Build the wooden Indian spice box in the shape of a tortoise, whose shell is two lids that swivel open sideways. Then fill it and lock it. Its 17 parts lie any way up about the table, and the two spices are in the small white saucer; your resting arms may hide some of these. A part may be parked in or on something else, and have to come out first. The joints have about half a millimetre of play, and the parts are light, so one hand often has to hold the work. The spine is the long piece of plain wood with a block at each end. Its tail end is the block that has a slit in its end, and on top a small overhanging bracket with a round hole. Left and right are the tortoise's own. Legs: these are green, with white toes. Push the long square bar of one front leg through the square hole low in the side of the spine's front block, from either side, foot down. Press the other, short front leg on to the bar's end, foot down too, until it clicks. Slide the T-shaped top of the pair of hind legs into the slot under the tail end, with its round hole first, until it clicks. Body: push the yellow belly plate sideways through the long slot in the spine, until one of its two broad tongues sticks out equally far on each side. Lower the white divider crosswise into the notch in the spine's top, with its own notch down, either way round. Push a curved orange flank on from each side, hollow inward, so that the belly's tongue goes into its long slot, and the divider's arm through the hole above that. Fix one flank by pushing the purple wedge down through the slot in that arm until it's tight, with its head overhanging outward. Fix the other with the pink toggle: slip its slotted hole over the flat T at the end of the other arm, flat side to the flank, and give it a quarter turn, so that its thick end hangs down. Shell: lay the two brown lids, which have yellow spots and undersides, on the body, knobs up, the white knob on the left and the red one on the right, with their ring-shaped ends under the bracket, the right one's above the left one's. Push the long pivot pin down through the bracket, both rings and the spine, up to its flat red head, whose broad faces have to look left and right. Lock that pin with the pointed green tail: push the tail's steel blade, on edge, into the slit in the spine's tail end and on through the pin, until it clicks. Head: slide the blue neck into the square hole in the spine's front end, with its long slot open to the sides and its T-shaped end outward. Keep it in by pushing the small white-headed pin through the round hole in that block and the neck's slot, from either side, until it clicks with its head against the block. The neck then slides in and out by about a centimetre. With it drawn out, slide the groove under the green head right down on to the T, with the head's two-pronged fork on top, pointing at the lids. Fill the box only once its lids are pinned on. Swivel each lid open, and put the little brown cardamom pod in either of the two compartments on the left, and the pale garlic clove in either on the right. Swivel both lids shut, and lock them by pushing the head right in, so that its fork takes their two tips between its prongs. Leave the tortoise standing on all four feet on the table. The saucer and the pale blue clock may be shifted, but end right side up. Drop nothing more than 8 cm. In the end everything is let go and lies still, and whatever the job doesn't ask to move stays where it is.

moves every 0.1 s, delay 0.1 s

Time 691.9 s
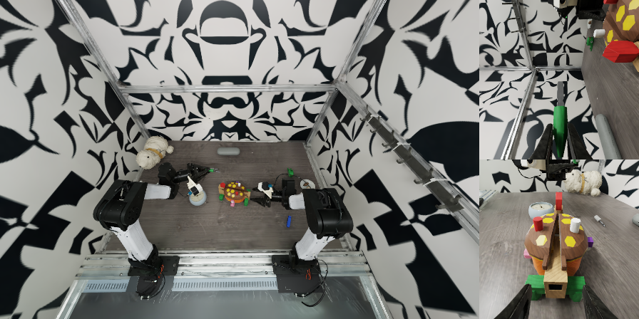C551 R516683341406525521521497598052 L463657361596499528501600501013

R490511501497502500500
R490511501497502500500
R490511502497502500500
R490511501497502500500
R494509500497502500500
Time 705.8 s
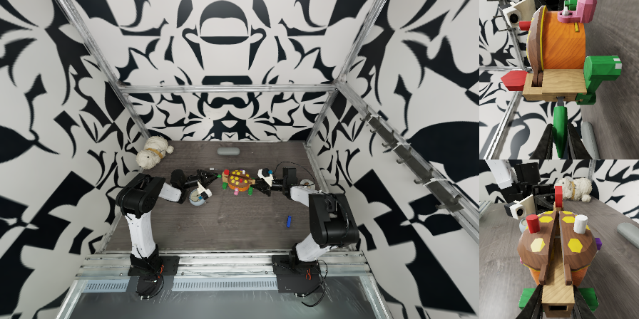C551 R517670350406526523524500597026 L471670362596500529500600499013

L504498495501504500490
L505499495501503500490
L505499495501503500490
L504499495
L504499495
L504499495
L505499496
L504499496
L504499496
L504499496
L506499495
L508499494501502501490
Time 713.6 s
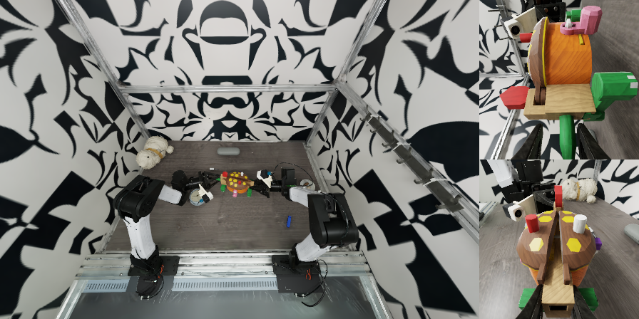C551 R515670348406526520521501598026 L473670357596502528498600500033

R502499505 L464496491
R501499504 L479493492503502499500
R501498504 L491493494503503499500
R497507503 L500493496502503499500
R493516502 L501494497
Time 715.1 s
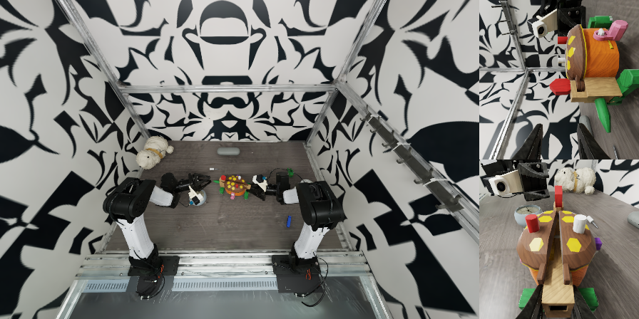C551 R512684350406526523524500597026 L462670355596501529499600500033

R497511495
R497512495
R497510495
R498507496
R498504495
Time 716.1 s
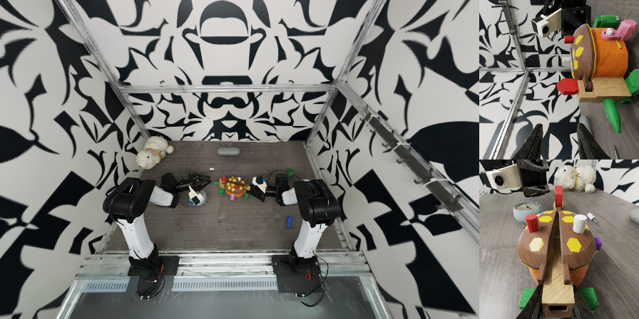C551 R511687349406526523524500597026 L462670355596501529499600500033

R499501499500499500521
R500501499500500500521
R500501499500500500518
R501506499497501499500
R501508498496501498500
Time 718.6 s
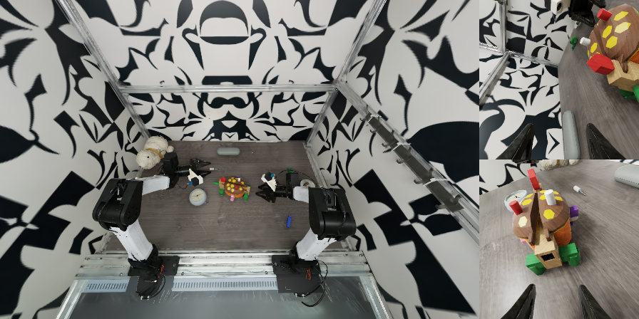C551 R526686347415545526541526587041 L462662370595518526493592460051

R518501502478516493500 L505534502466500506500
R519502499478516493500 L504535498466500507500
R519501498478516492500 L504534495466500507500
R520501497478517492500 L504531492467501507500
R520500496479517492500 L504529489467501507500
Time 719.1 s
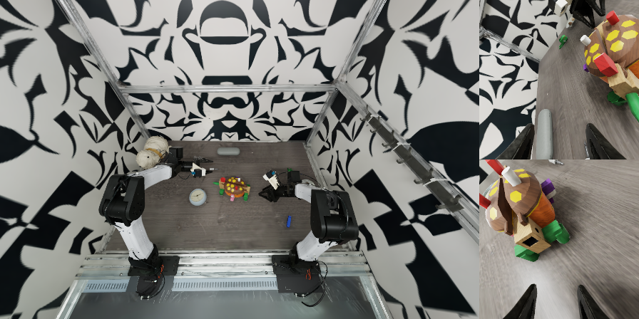C551 R532690346425561525558542569041 L464666373593532519488574433051

R521500493479517492500 L503527486466501507500
R521500492480517491500 L503526483466501507500
R522498491480517491500 L503524480466502507500
R522498490480517491500 L502524478466502507500
R523497489480517490500 L502523475466502507500
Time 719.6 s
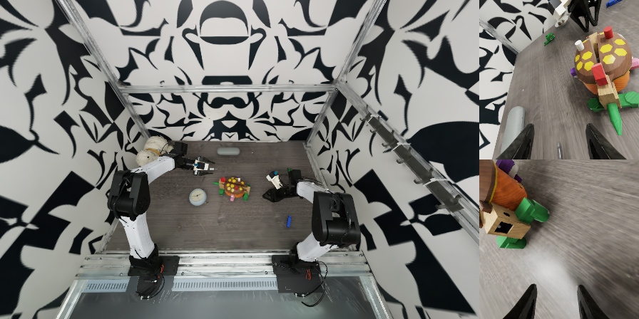C551 R538692343436574520573549548041 L465668371591542508484551415051

R523496487480517490500 L501523473466502507500
R523495484481517489500 L501527471466503507500
R524494482481518489500 L501530470467503507500
R524493480481518488500 L505534470470503506500
R525492480481518488500 L508536471473502505500
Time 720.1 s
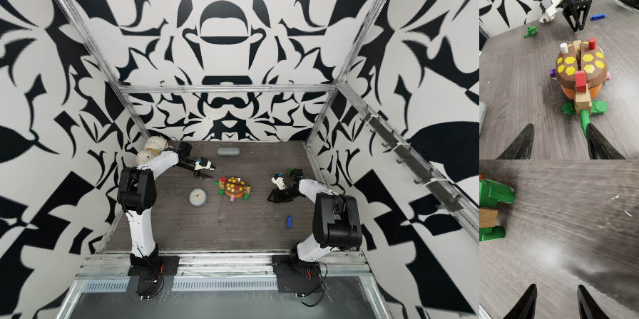C551 R546694336452587509587546519041 L466673364587549490479517404051

R525491479482518487500 L507528479480502503500
R525490477482517487500 L504521486486501502500
R525489475482517486500 L501516490489500501500
R526488474482517485500 L500513493491499501500
R526487473482517484500 L500513494491499501500
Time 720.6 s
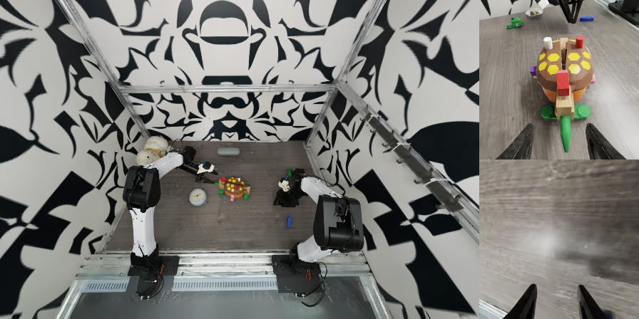C551 R554693328467594496594532494041 L468677360585550483477507403051

R526487472483517484500 L500513494492499501500
R520488479488513488500 L500512494493500500500
R518490480489512489500 L500509495495500500500
R517491482491511489500 L500505496496500500500
R517491483491510489500 L500501497
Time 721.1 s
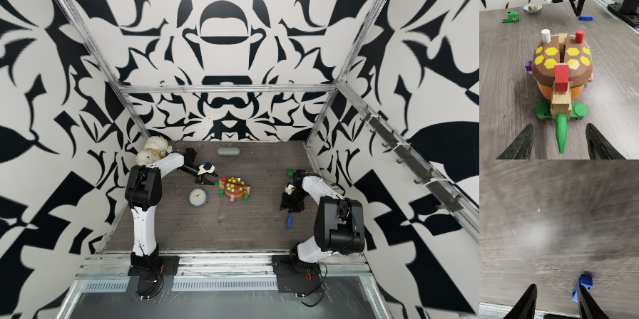C551 R560692321480597485596517478041 L468680359585550481478501403051

R514491486493509491500
R512493488494507493500
R510495490496506494500
R509497490496506494500
R508498489496506495500
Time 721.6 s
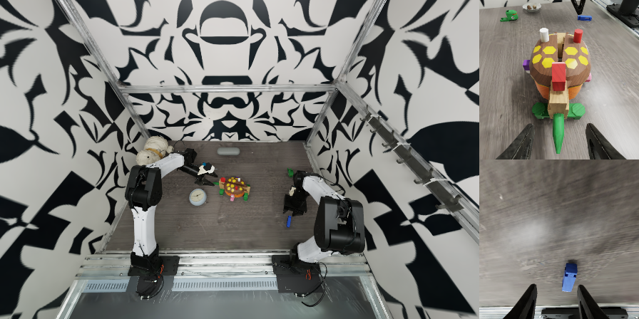C551 R563692318487597479595507471041 L468680359585549480478499403051

R508500487495506495500
R507500487495505495500
R506499490496504496500
R505498492497503497500
R503497493498503498500
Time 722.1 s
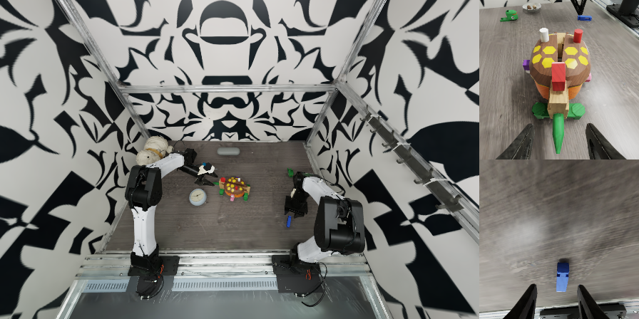C551 R565693316490597477595502468041 L468680359585549480478499403051

R503497493498503499500
R502497493498503499500
R503497494498503499500
R502497494
R502497495
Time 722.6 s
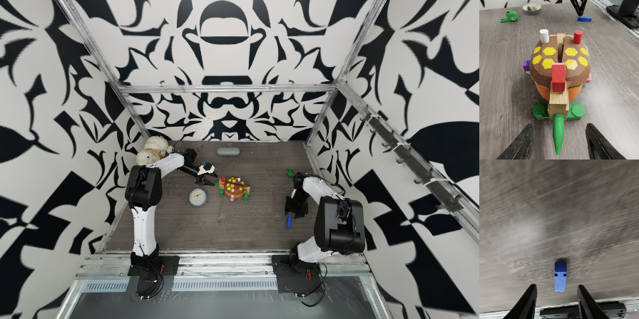C551 R566693315490596475594501466041 L468680359585549480478499403051

R501497497
R500498498
hold
hold
hold
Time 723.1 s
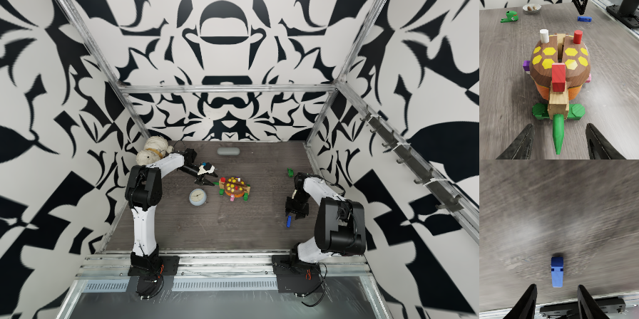C551 R566692314491596474594500465041 L468680359585549480478499403051

hold
R499505500 L504503501501501500500
R498510499 L507506502
R497514499 L510508501502501501500
R498516501 L513508501
R498517502 L514507500
R498518503 L513506502
R499515504 L509503504503499500500
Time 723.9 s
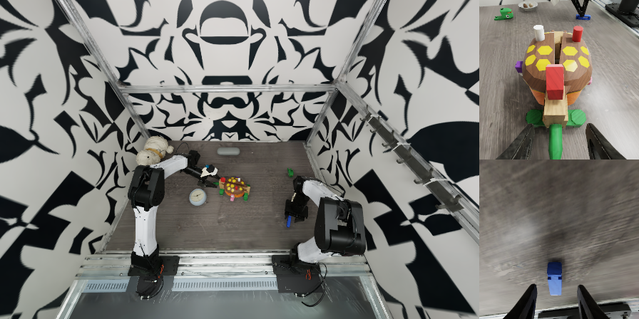C551 R565696311491596474593499464041 L472684357584549478476498403051

R499510505 L508501505503499500500
R499508505 L507501505503499500500
R499506503 L508502504503499500500
R498506502 L509502503503500500500
R498506501 L510502502503500500500
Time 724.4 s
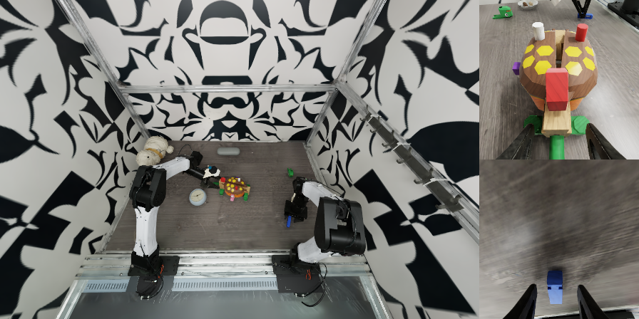C551 R566698312491597476593500464041 L475686357584549479477498403051

R498505501 L510502503504500500500
R499503501 L507502503503499500500
L504500505503499500500
L502497506503499500500
L502496506504500500500
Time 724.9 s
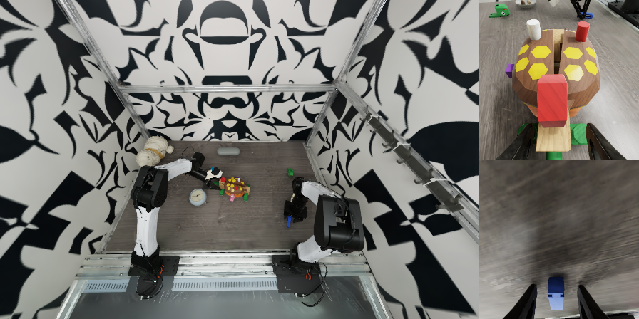C551 R565699312491596475593500464041 L477687356584549478476497403051

L502496505504500500500
L501496505504500500500
L501496505503500500500
L501497504
L501497504
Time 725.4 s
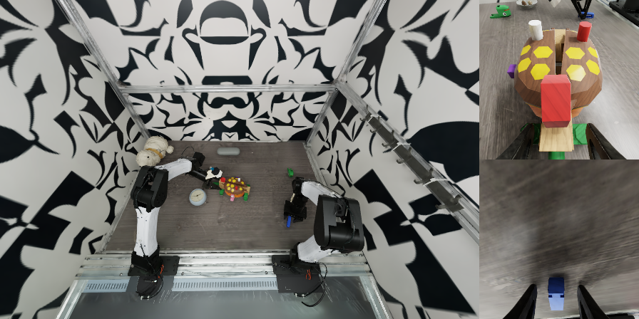C551 R565699312491596475593500464041 L477687356584549479477498403051

R500500500500499500460 L501497504502500500460
R500500500500499500460 L501497503502500500460
R500500500500500500482 L500499501501500500467
R500500500500500500487 L500499500501500501475
R500500500500500500487 L500499500501500501475
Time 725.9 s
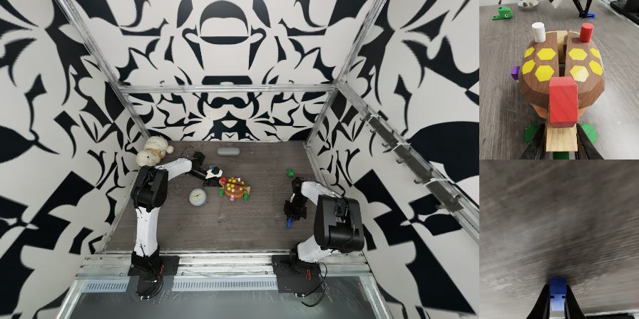C551 R565699312491596475593500464013 L477686357585549479477500403026

R500500500500500500487 L500499500501500500475
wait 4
R500486500 L500491500
R500473500 L500482500
R496467514502505500490 L499481497500494500490
R491467527504511499490 L498481494501489500490
R491476525503512499490 L498482494501489499490
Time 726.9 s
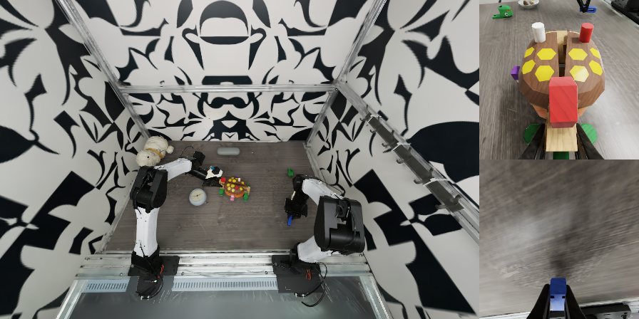C551 R565692316491597477593500462013 L477686355584551483480499402026

R487485526501516499490 L500484497501487498490
R485491527499519500490 L503486500502485496490
R485493526499518500490 L503487500502486495490
R483492531501520500490 L503486502502485496490
R481492534501521500490 L503486504503484496490
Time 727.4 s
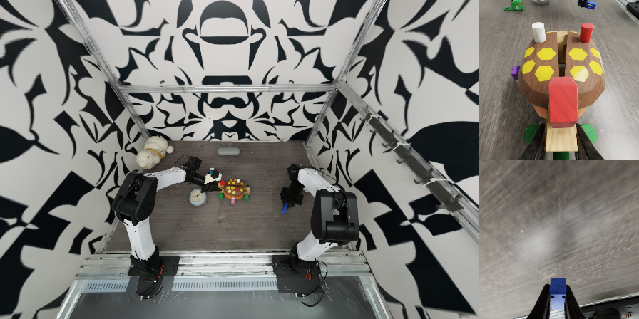C551 R560689327489597480586499449013 L476685350585553494494497400026

R483493530501519500490 L502486506504485496490
R481494532501520501490 L501486507505484497490
R479494532501522501490 L502486507505482497490
R481495530501519501490 L501486508505484497490
R477495531501520502490 L501486510505484497490
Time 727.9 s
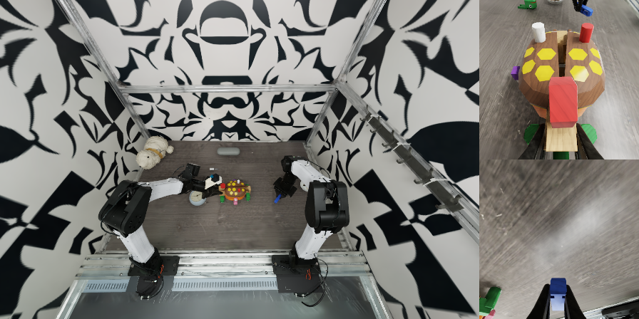C551 R553688339486598484573500432013 L477685346585553507510496401026

R476495532500522502490 L501487511505484497490
R478495529500519502490 L500487511506486497490
R475496529500520502490 L500491513506489497490
R473497529499521503490 L499495515506491497490
R475497526499519503490 L498496516506493497490
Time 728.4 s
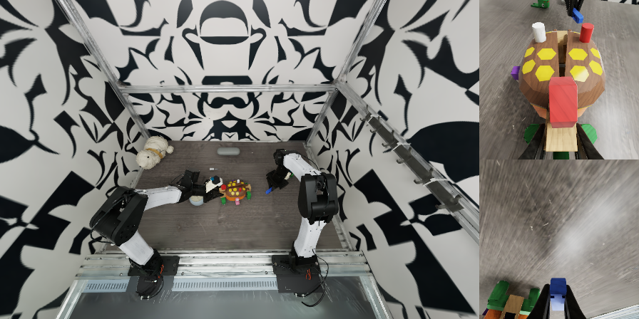C551 R543687352481597488556501417013 L478685344583553518524496403026

R474498525499519503490 L499498514506495498490
R476498521499518503490 L499498513506496498490
R476497522499517503490 L499499511505497498490
R480497519499515502490 L500500510505498498490
R483498513500512502490 L500500510504498498490
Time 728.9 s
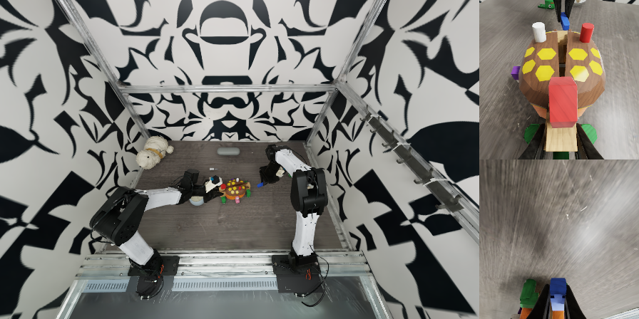C551 R533687360476597491540501408013 L478685345583552521526497404026

R485498508500509501490 L500501510504498498490
R486498505500507501490 L500501509504498498490
R487498506500505501490 L500501509504498498490
R488498507501504501490 L500502509504498499490
R489498508501504501490 L500502509504498499490
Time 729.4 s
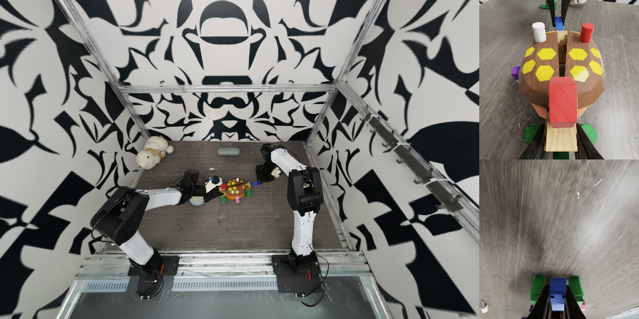C551 R528688360475596491533499406013 L478685345583551522527498404026

R489498507501504501490 L499502509504498499490
R490498507501504502490 L499502509503498499490
R493498506502503501490 L499502508503498499490
R496498506502502501490 L499502508503498499490
R497498506 L499502508503498499490
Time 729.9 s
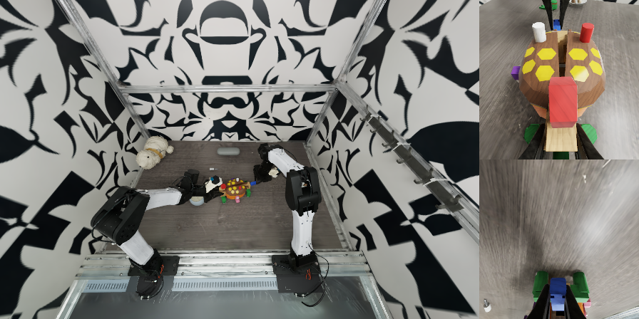C551 R525688360475596491531499405013 L478686346583551522527498404026

R498498506 L499502507503499499490
R498498506 L499501505
R498498505 L498500504
R499499504 L498500503
R499500502 L498500502
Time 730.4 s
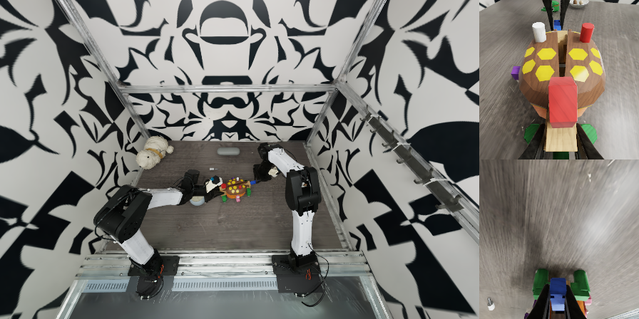C551 R525687362474596492530501405013 L478686347583550524527500404026

L498500502
hold
hold
hold
hold
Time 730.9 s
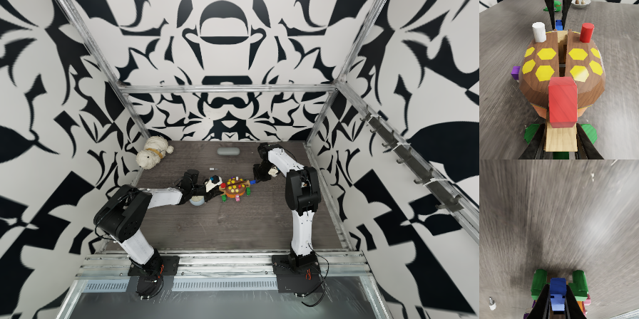C551 R525687362474596493530501405013 L478686348583550525528500404026

hold
R499500499
R499499499500501500490
R498500498
R498500498501502500490
R499500498
R500500497
R502499496
R502498496
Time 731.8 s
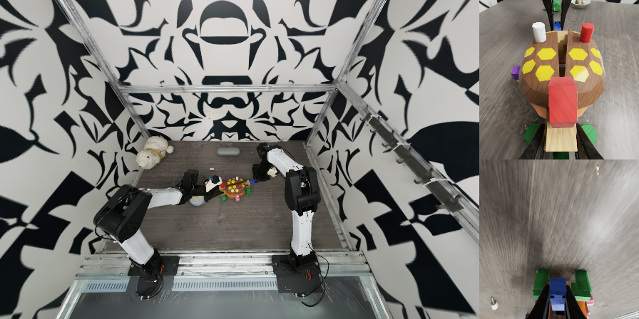C551 R524688362474596494529502404013 L478686348583550525528500404026

R502497496
R501495499
R501494500
R501493501
R500495501
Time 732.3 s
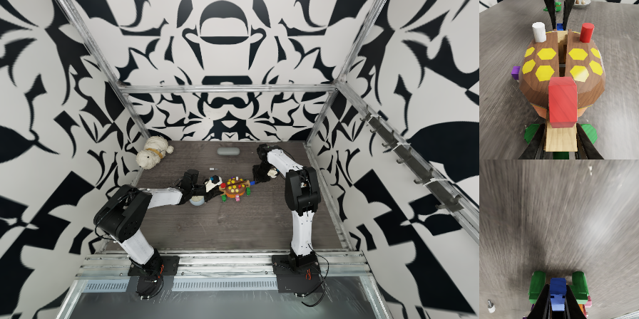C551 R524688361474596493529501404013 L478686348583550525528500404026

R500497500
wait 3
R500501499
R500501499499501500490
R499501499
R497501499
R496501498
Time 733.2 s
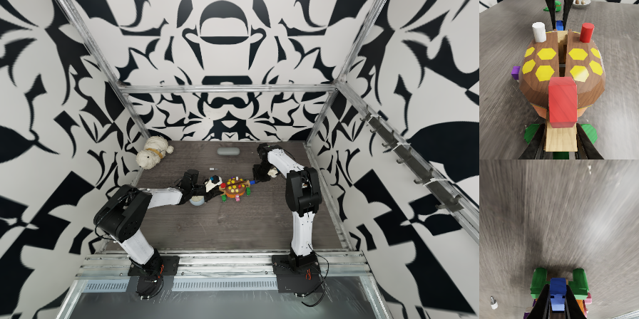C551 R524687361474596494528502404013 L478686348583550525528500404026

R495501498
R495501498
R495500499
R496500499
R497500500
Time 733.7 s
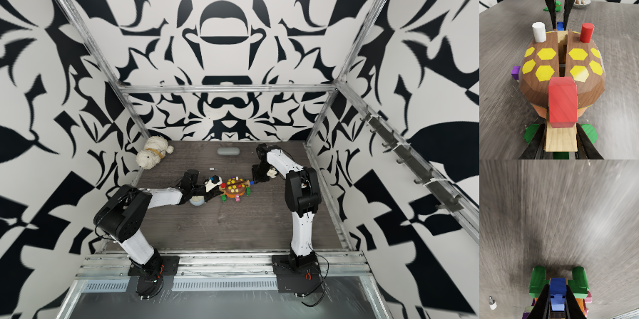C551 R523687361474596493527501404013 L478686348583550525528500404026

R497500500
R497500500
R497500500
R497500500
R498500500
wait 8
R496501499
R495501499
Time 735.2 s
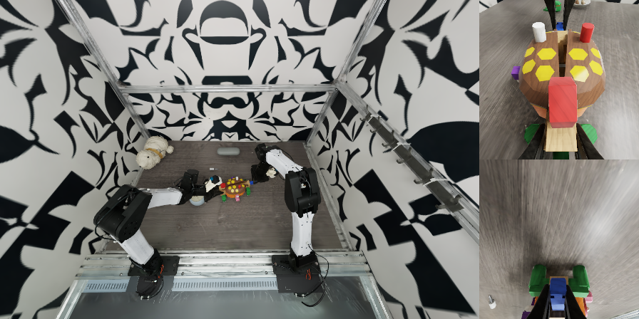C551 R521687360474596494529502404013 L478686348583550525528500404026

R496501499
R496501499
R496501499
R497501499
hold
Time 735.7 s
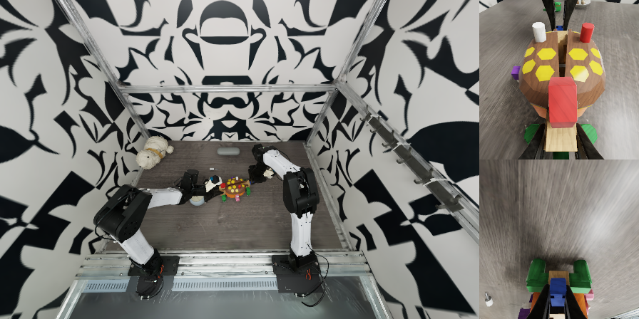C551 R518687359474596494529502404013 L478686348583550525528500404026

R502501500
R504501501
R504501501
R504501501
R504501501
R504501501
R503501501
R503501501
R502501500
R504500501
R506500501
R505500501
R505500501
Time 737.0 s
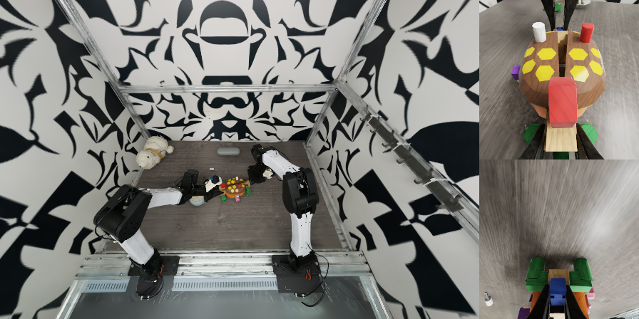C551 R517687359473596493528501404013 L478686348583550524528500404026

R504500501
R503500501
R503500501
R503500501
R503500501
R503500501
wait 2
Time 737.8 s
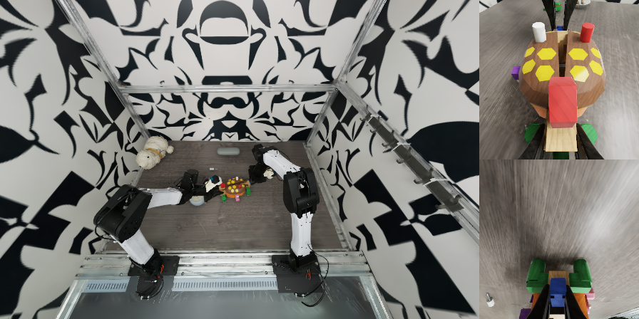C551 R518687359473596493527501404013 L478686348583550524528500404026

hold
hold
R498500499
R496500499
R496500499
R497500499
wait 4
R498500500
R497500499
R497500499
R497500499
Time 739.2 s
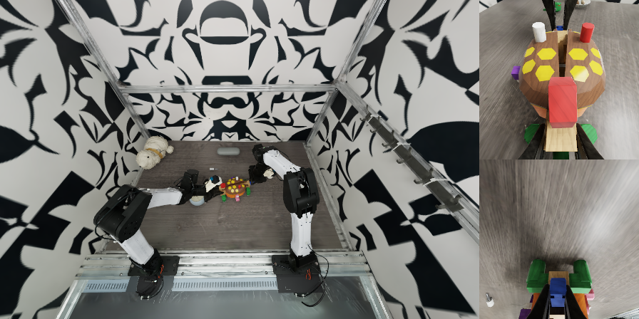C551 R518687359474596493528501404013 L478686348583550524528500404026

R497500499
R497500500
hold
hold
hold
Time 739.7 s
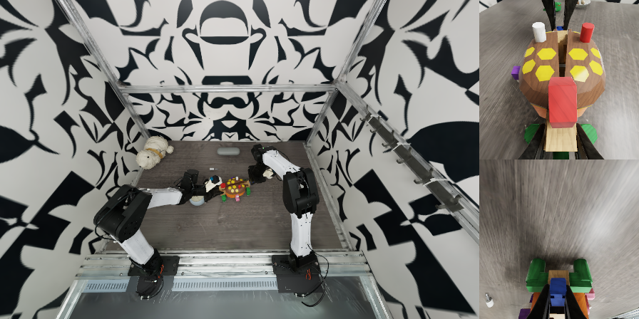C551 R518687359474596494528501404013 L478686348583550524528500404026

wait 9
R501501500500500500522
R501500500500500500522
R501500500500500500518
R500500500
hold
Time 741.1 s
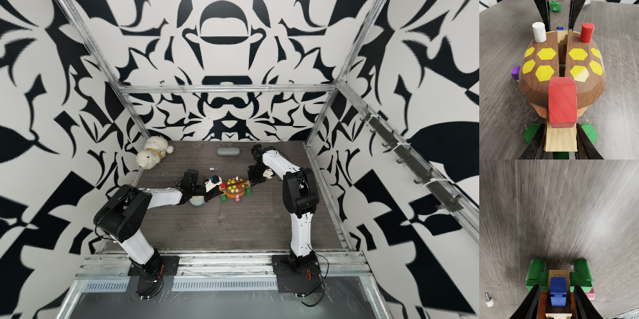C551 R517687359474596494528501404033 L478686348583550524528500404026

hold
R504490501
R508479502
R510470501
R512467498
R511477494
R507487491497499499500
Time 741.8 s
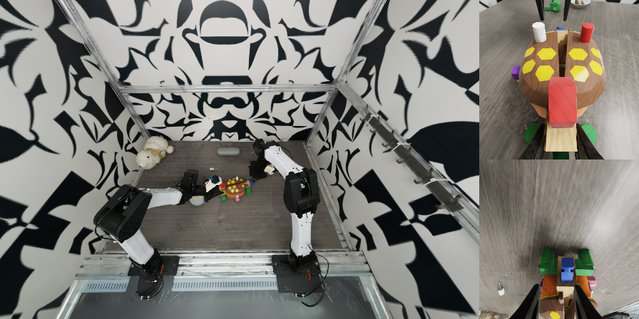C551 R519678362473596496527503404033 L478686348583550524528500404026

R504494490497498499500 L500491500500499500490
R503495493 L500482499
R502495495 L500481497500492500490
R502495496 L500482495501485500490
R502496497 L502484495502480498490
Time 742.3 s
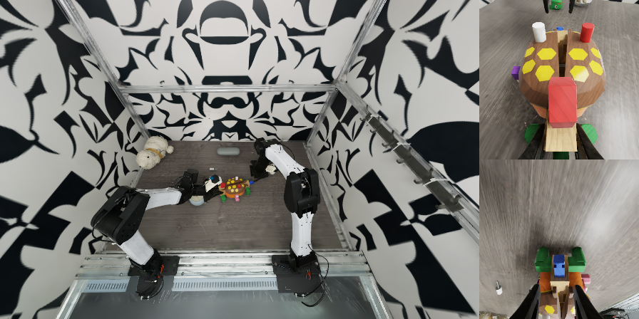C551 R520678360474596493527500404033 L477685346581553527533498405026

R501496498 L502486496503477497490
R501496499 L501486501504475496490
R501496500 L500487504504473497490
R501497500 L498487507504471497490
L496487509504469497490
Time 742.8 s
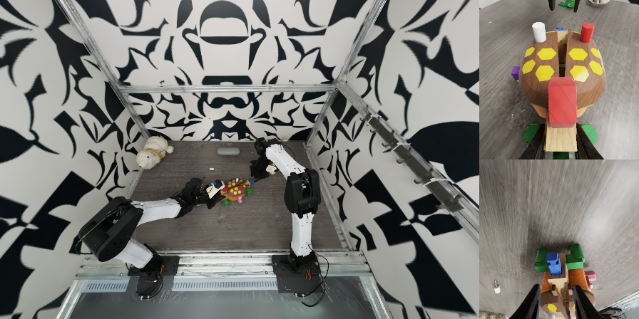C551 R520677360474596493528500404033 L481685340574554540549499413026

L494487511505467496490
L492488513505466496490
L490488515505464497490
L489488516505463497490
L488488516505463497490
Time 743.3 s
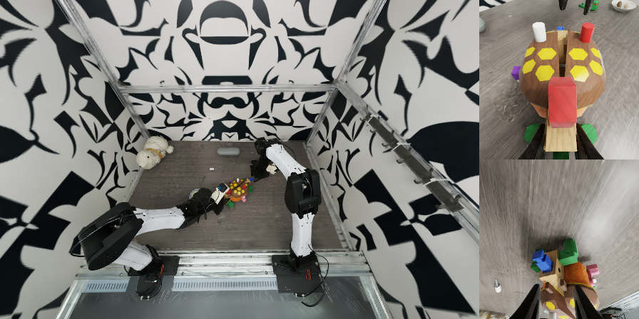C551 R520676360474596493528501404033 L486684336560554559571499429026

L489488517505463497490
L491488518505463497490
L492488518505464497490
L491489517506465497490
L489489517506466497490
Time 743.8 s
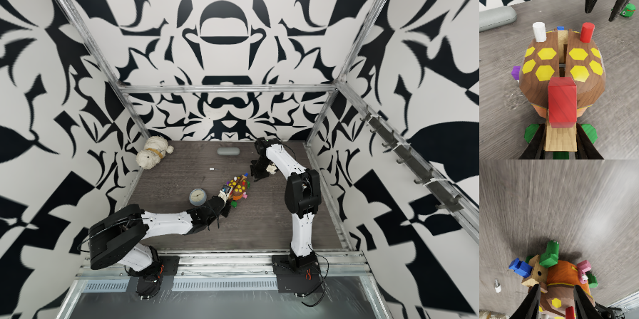C551 R520676360474596493528501404033 L488684336541555573587500450026

L487493516506472498490
L485496515506478498490
L484499513506483498490
L485500512506486499490
L486502510506488499490
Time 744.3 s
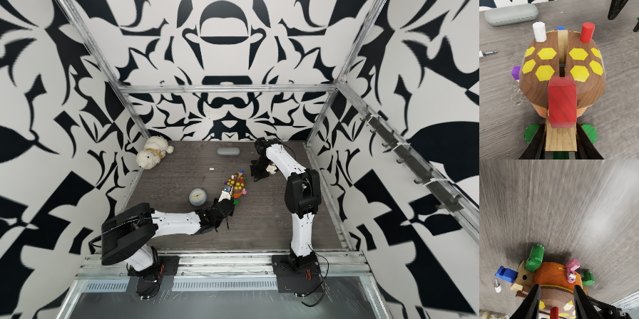C551 R520676360474596493528501404033 L489685338528553580594499467026

L487504509505489500490
L486506508505490500490
L486504508504490501490
L485504507503491501490
L485503506503491501490
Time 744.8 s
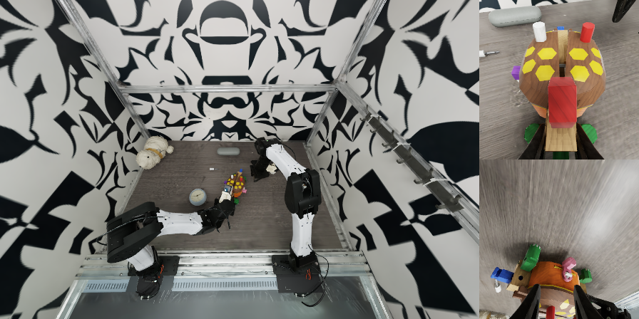C551 R520676360474596493528501404033 L489686339527552581595498469026

L485503506503492502490
L485503506503492502490
L485503506503492502490
L485503505503492502490
L486502504502493502490
L488502503502494502521
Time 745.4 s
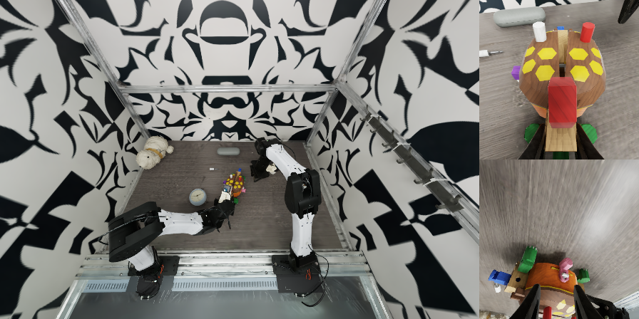C551 R520676360474596493528501404033 L487686340524550583596499473026

L492501502501496501521
L496500501501498501519
L502502498
L504503497498503500500
L504503497498503500500
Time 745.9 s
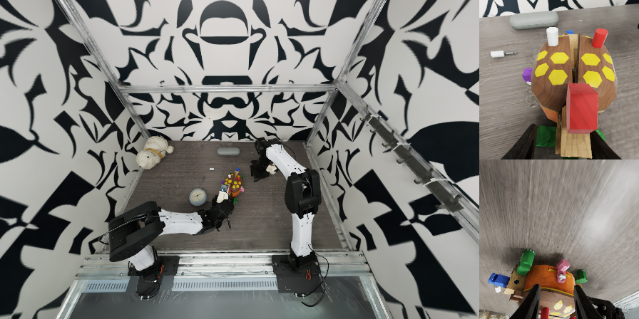C551 R520676360474596493528501404033 L485686341518549586598500479046

L504503497498503501500
L504503497498503501500
L503503497499503501500
L503503497499503500500
L503502497
L503501498
L503499500
hold
